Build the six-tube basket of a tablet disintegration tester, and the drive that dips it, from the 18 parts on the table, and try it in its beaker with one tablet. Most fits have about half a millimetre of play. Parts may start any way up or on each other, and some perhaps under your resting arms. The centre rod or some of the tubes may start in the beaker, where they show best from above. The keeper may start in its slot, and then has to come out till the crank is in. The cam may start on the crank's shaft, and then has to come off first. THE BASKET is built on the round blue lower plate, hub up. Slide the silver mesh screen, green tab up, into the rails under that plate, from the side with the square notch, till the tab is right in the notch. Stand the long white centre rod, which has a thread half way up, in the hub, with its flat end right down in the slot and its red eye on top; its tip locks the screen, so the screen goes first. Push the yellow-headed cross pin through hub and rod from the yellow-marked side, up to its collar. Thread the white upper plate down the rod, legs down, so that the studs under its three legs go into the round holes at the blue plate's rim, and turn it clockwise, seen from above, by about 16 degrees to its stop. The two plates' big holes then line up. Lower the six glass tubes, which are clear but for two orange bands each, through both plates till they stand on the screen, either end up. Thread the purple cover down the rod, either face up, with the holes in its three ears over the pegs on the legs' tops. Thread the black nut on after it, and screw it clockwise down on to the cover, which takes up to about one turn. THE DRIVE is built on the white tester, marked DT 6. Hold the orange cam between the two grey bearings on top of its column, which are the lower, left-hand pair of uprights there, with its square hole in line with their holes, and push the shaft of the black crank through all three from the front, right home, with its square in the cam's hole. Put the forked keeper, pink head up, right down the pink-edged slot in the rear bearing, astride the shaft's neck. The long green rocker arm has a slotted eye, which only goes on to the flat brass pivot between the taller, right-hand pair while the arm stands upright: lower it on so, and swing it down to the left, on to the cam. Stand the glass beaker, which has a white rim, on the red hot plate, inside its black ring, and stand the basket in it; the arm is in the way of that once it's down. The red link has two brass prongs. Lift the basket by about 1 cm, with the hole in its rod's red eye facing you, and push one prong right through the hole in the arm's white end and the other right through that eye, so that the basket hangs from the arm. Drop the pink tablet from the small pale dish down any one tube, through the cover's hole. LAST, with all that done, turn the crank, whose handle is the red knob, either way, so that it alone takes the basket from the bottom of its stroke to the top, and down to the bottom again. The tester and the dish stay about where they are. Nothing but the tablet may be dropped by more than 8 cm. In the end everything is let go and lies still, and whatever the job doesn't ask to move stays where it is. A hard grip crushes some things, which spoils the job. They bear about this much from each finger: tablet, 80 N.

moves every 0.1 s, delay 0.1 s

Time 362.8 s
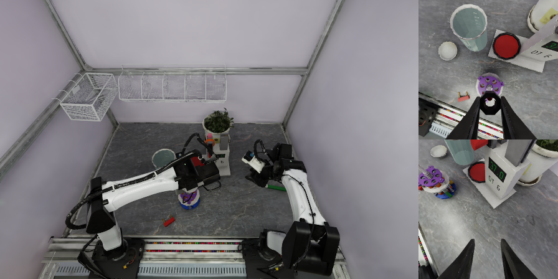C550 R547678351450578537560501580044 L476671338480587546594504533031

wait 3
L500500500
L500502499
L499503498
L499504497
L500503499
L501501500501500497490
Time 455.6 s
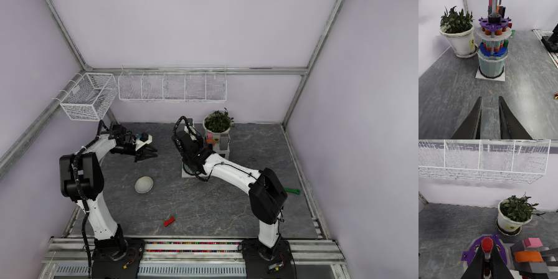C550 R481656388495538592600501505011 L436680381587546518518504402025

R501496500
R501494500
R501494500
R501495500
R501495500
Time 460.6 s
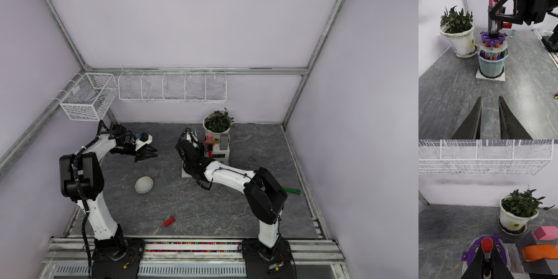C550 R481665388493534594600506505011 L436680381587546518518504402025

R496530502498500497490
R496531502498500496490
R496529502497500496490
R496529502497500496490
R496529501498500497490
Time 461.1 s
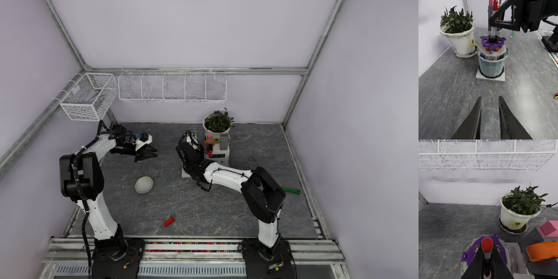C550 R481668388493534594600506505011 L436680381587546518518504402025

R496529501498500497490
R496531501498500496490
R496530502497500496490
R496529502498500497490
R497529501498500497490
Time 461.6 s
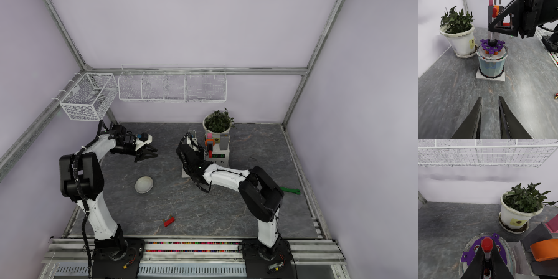C550 R481672388493534594600506505011 L436680381587546518518504402025

R497530501498500497490
R496529501498500497490
R496529501497500497490
R496529501498500497490
R497529501498500497490
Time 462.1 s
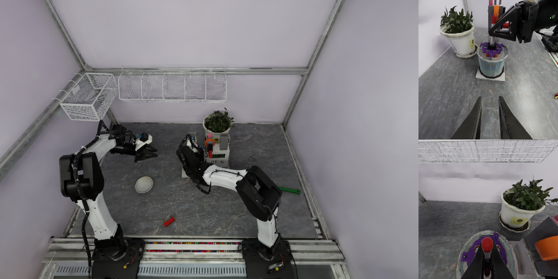C550 R481675388493534594600506505011 L436680381587546518518504402025

R497530501498500497490
R496530501498500497490
R497529501498500497490
R497526501498500497490
R497523501498500497490
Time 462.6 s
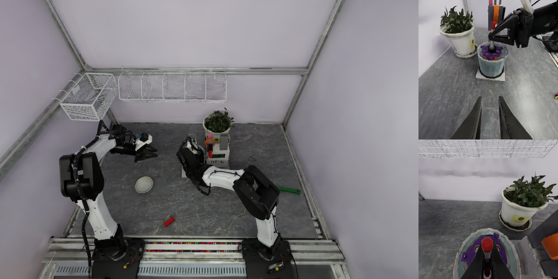C550 R481678388493534594600506505011 L436680381587546518518504402025

R497521501498500497490
R497521501498500497490
R497521501498500497490
R497521501498500497490
R497518500498500497490
R498511499
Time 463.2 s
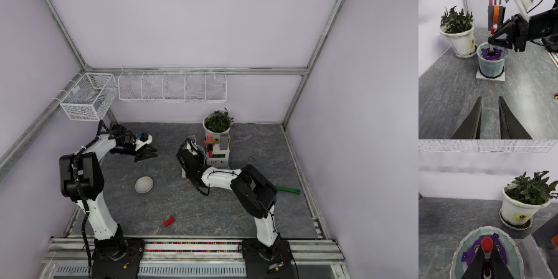C550 R481681388494535594600504505011 L436680381587546518518504402025

R500505499
R500505500
R500505500
R500505499
R500505499
R500505499
R500504500
R500504500
R500504499
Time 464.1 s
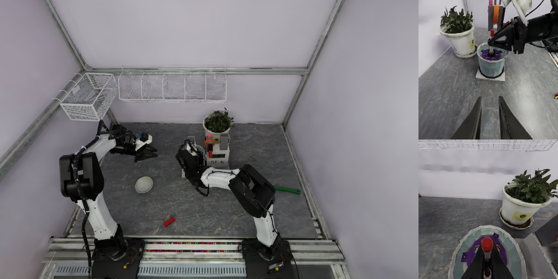C550 R481682388495534594600504504011 L436680381587546518518504402025

R500504499
R500504499
R500504500
R499504499
R499504499
R500504499
R500504500
R500504499
R499504499499499499514
R500504499499500499514
R500504499499500499512
hold
R501495499
R501495499
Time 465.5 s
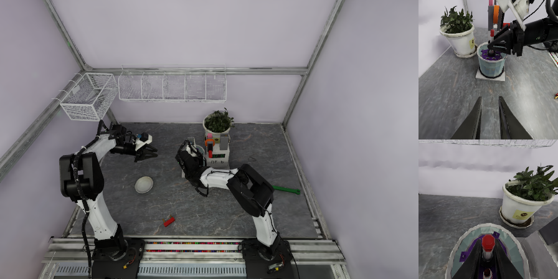C550 R480684388495535593600503504024 L436680381587546518518504402025

R501495500
R501495499
R501495500
R500494500
R500494500
R500494500
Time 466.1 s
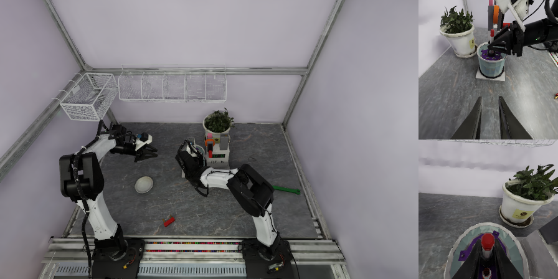C550 R481685388495536593600502504024 L436680381587546518518504402025

R500493500
R500494500
R500496500
R500498501
hold
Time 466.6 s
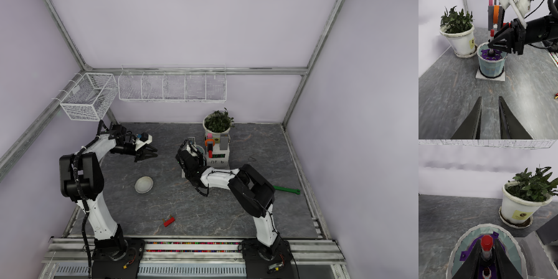C550 R481683388495535593600503504024 L436680381587546518518504402025

hold
R500497487
R500494474499499500500
R504493455 L506506486500506505540
R506496439 L511511472500511509540
R510503427498502497500 L518520448501521515529
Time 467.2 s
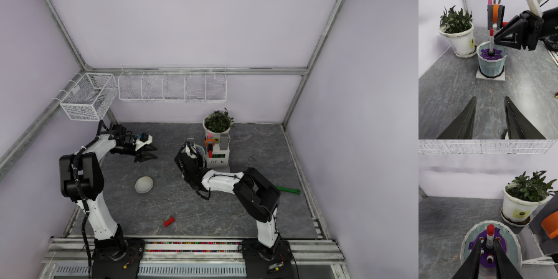C550 R479678377491534593600506508024 L436680380586549517515507401064

R513508422498503496500 L523529428500528520510
R528514433496505487500 L525536414500533523505
R542518447495507478500 L522539410501536525500
R563525474491507464521 L519540411503538526500
R577531491488507453521 L516539413505538526500
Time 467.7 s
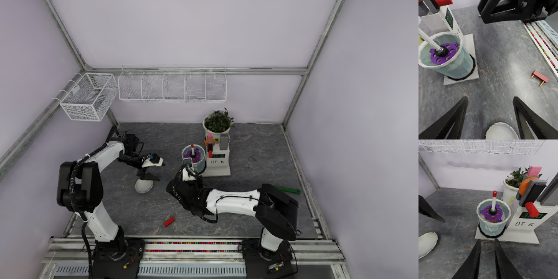C550 R483676352493540592600498509033 L447689351571569488473512404073

R584536499482503447511 L514539415506538526500
R587537500478500443500 L512539419508538525500
R587538497472495444500 L509536431509534522500
R584538494467492446500 L506533442509530520500
R585538492462489450500 L502527458507522516500
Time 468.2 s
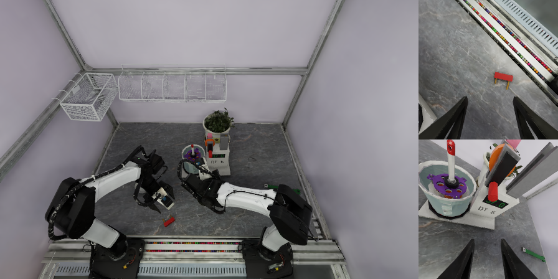C550 R513683354523556580585448512044 L456701319538587469426509434073

R583538491458487453500 L500522469506516513500
R584538489453483458500 L497516482503507510500
R582538488449481463500 L494512491501502507500
R583538486446478471500 L493509495499499506500
R581538485444476477500 L493508494498499505500
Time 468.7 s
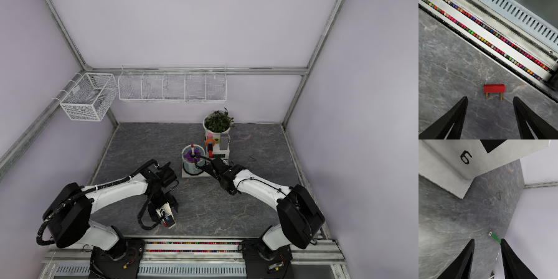C550 R542690357544573553558432545044 L457704312527592471416508446073

R578537484443473486500 L493508493497499505500
R574537485443471493500 L493507493497499504500
R562535487448471501500 L494506494497499504500
R551532488453472507500 L496504495498499503500
R534527486462475509500 L498503496
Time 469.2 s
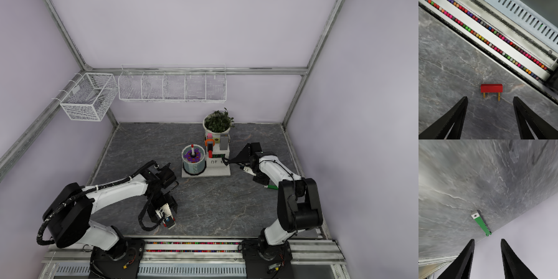C550 R579700358546588512539468586044 L456705312525592471417505445073

R524523484468478510500 L498502497
R509518482476483508500 L499501498
R500515482482488506500 L499501498
R495514482486492504500
R496513483487495504500
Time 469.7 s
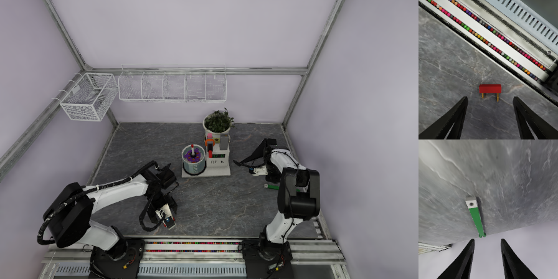C550 R586702359540592503526485595044 L456706311524592470417504444073

R497513483488496503500
R497513484488497503500
R498511486490498502500
R499507489494499501500
R500502494497500501500
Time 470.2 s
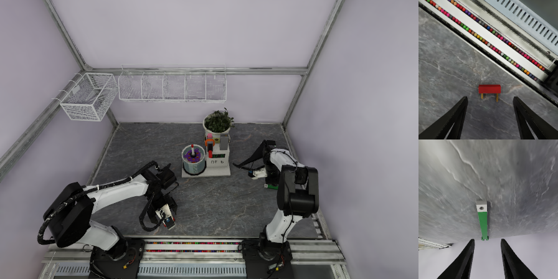C550 R585705356538593496523495597044 L456706311524592470417503444073

R500501496
R500501497
hold
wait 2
R502511497
R504522496
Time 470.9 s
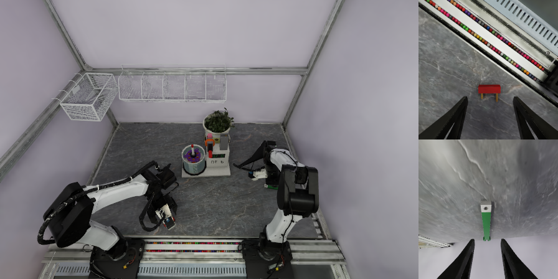C550 R585706355537593495523496597044 L456706311524592470417503444073

R505527497
R506527502
R504521507503500500500
R504517509504500500500
R502511509504500500500
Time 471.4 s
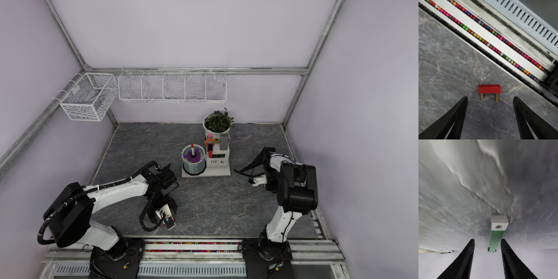C550 R586715351537593492524499597044 L456706311524592470417503444073

R502507507503500500500
R501504506
R501503505
R501502504
R501502504
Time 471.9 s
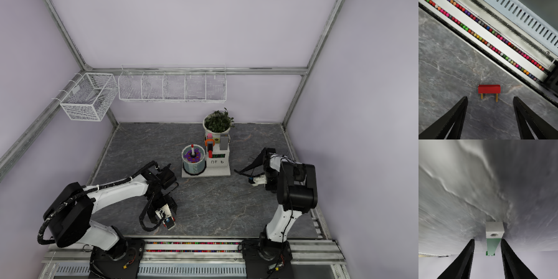C550 R587716352536593493525497597044 L456706311524592470417503444073

R500502503
R500501503
R500501503
R500501503
R500501503
R500501503
R500501503
R500501503
R500501503
R500501503
R500501503
R500501503501500499460
R500501503501500499460
R500501503501500500478
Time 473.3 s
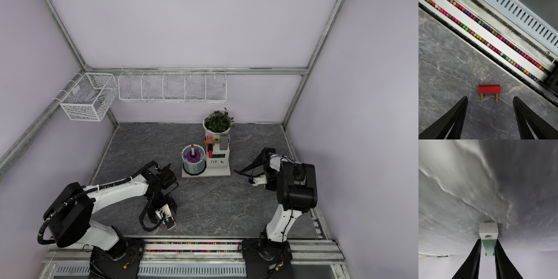C550 R587716353537593493524497597020 L456706311524592470417503444073

R500501502501500500485
R499501502501500500486
R499501501501500500486
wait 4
R494489500
R489477500
R481458504504503504490
R473440506508506507490
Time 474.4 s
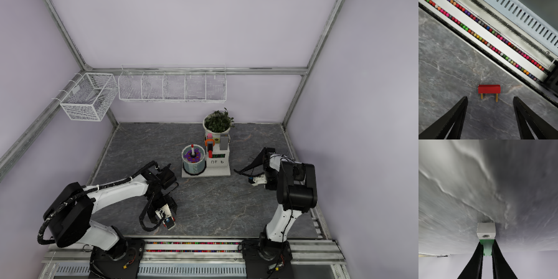C550 R585715354536593494524497597016 L456706311524592470417503444073

R466426509515512513490
R462421507519517517490
R459423504520519521490
R457425503520521523490
R455426504520521524490
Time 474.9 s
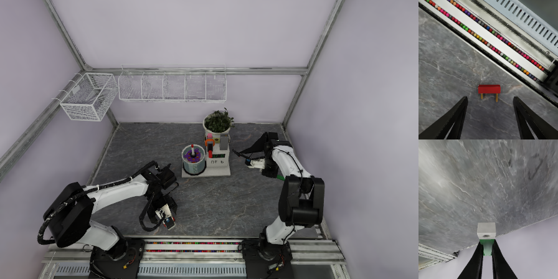C550 R574688362520597516542477588015 L456706311524592470417503444073

R455425505521521525490
R455424506521522526490
R456422507522522526490
R456421509523522526490
R457420509524522526490
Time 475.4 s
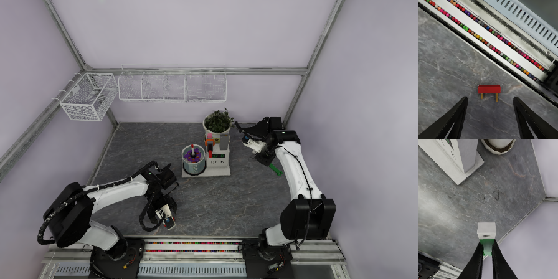C550 R559662368500592540567470568015 L456706311524592470417503444073

R458420511525523527490
R459419514526524527490
R458419520529525528490
R459418524530526528490
R461417527532527528490
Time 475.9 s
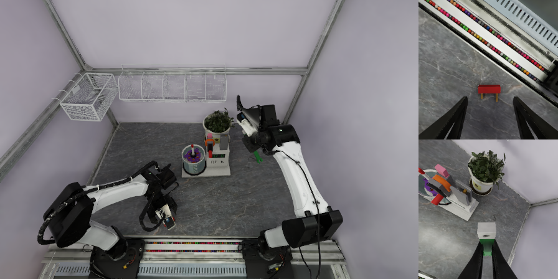C550 R540640374488576564587478543015 L456706311524592470417503444073

R463413530533528529490
R466416533532529529490
R468419534531528529490
R480443526526525524490
R490464518523520520490
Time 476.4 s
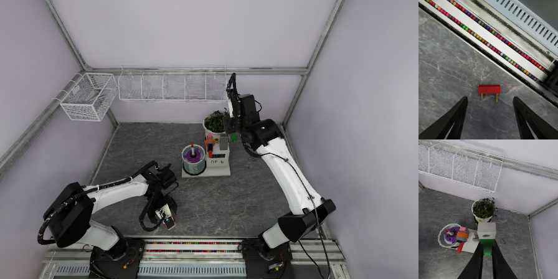C550 R523621384489553584598492517015 L456706311524592470417503444073

R502483508517515515490
R506492503513511511490
R507482496512507510490
R505482494509504507490
R504479493507503506490
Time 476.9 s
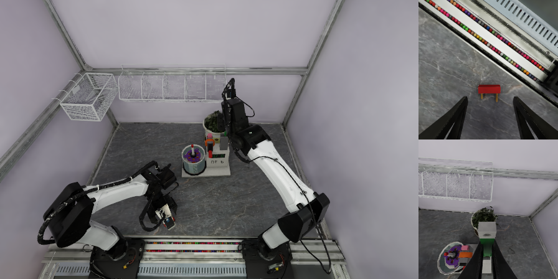C550 R520624389497542591600500503015 L456706311524592470417503444073

R504476492507502506490
R504475492507502506490
R504476492507502505490
R504477493507502505490
R504480494506502504490
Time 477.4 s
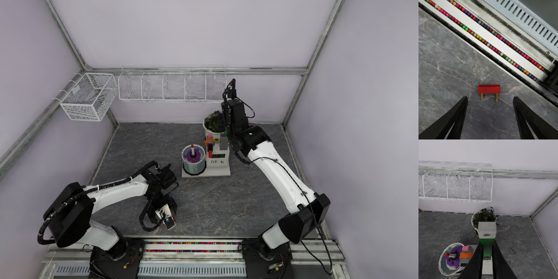C550 R521621388497539592600503503015 L456706311524592470417503444073

R503488498504501503490
R500497501
R499502502
R499504502
R499504501
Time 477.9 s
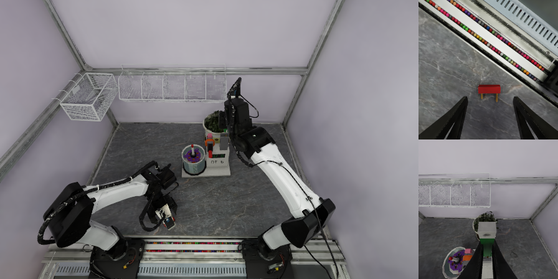C550 R522617387497535594600506501015 L456706311524592470417503444073

R499504501
R499504501
R499504501
R499504501
R499504501
R499503501
R499502501
R499502501
R499502501
R499502501
R499502501
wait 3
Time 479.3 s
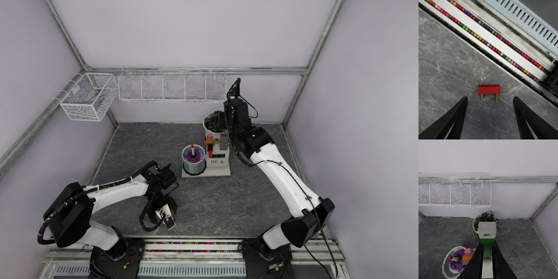C550 R521618387496536593600506502016 L456706311524592470417503444073

hold
R500502500
R500505500
R500507500
R500505499
R500500499
R501497498
R501493498503500501490
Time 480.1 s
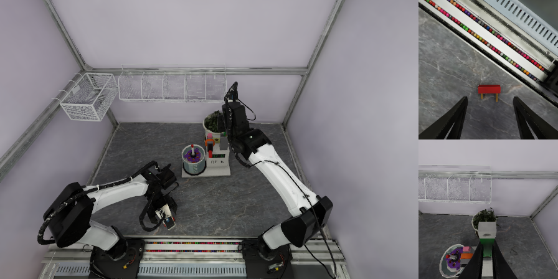C550 R521623388497538592600504502016 L456706311524592470417503444073

R501492497
R502490497503500501490
R502490497503501502490
R502490497503501502490
R502490497503500502490
R502490497503500501490
R502490497503500501490
R501491497
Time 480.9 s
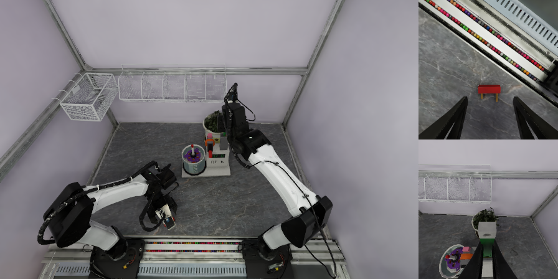C550 R521622388497537593600505502016 L456706311524592470417503444073

R501495498
hold
R500502499
R500502500
R500502500
R501502500
R501503500
R500502500
R500502500
R500502500
hold
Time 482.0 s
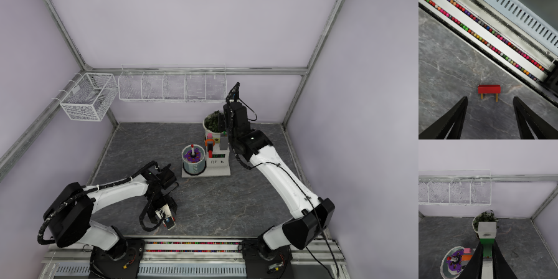C550 R521621387496535594600505502016 L456706311524592470417503444073

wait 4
R500501501
R500503501
R500505501
R500507501
R500509501
R500509501
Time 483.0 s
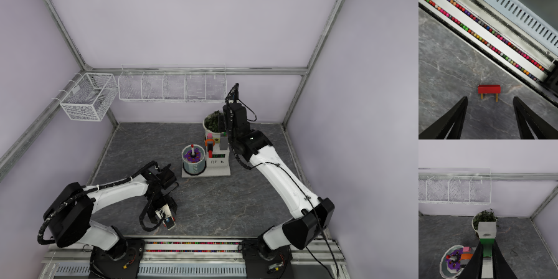C550 R521623387497537593600504502016 L456706311524592470417503444073

R500508501
R501508500
R501506499
R502504499
R502503499502501502490
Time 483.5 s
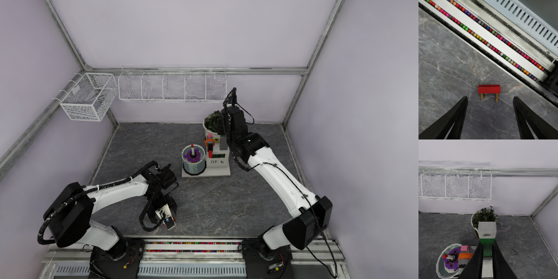C550 R521627387497538593600503502016 L456706311524592470417503444073

R501504499
R501504499
R501504499
R501504499
R501504500
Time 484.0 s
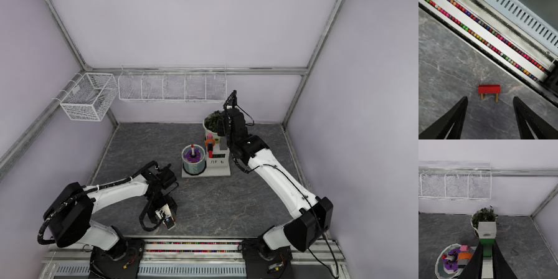C550 R521628387497537593600504501016 L456706311524592470417503444073

R501503500
R501504500
R501503500
R501504500
R501503500
R501503501
